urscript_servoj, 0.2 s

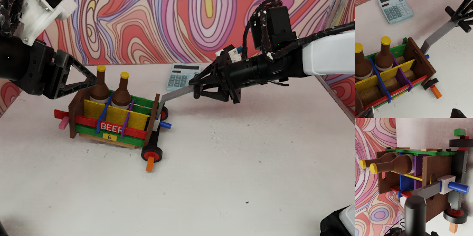R joints 18 84 55 -12 -49 52, 317 -69 184, 23 87 -43, -3 -44 -90, 25. L joints -40 52 68 -55 -3 -1, 206 142 294, 62 -47 -63, -60 -80 0, 68. Camera -127 -34 495, 74 2 -68, 0 -100 -3
servoj([0.3142, 1.4628, 0.9577, -0.2076, -0.8574, 0.9023]) # right
rq_move(189) # right
servoj([-0.7060, 0.9034, 1.1932, -0.9604, -0.0538, -0.0243]) # left
rq_move(74) # left

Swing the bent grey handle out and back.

servoj([0.3335, 1.4887, 0.9498, -0.1384, -0.8510, 0.9568]) # right
rq_move(255) # right
rq_move(71) # left
